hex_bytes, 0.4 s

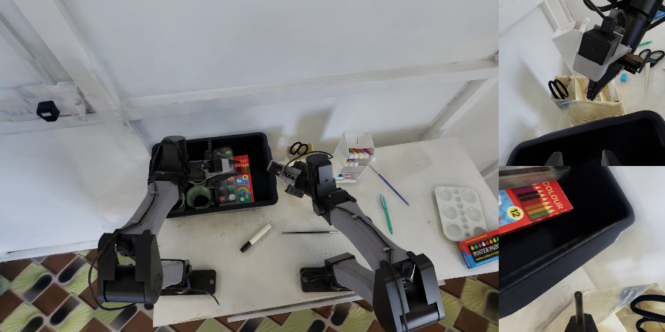R 106 765 405, -43 60 68, 43 -52 74, 4. L -49 686 375, 96 21 19, 10 39 -92, 29. Camera 900, -1 87 49, 100 2 0

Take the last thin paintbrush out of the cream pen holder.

97593A6BC7F67FE801FFF800800800800800800AE2
